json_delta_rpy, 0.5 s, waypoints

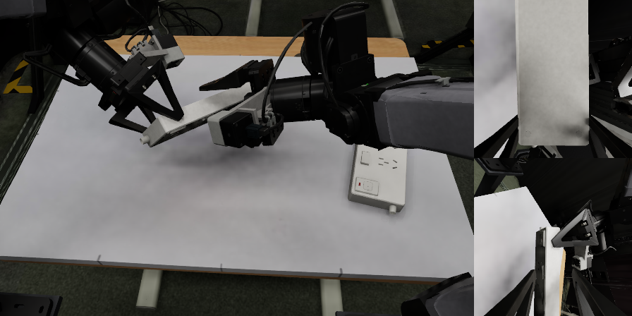R 269 -21 180, 15 94 -32, 49 21 85, 56. L 265 56 151, -35 -72 -60, -29 -53 80, 88. Camera -76 -89 552, 57 6 -82, 6 -100 -4

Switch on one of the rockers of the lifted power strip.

{"right": {"position": {"x": 2.4, "y": 8.1, "z": -4.9}, "rotation": {"roll": 0.8, "pitch": -0.1, "yaw": 0.0}, "grip": 0.60}, "left": {"position": {"x": 0.0, "y": 0.3, "z": 2.3}, "rotation": {"roll": -0.2, "pitch": -0.4, "yaw": 0.0}, "grip": 0.51}}
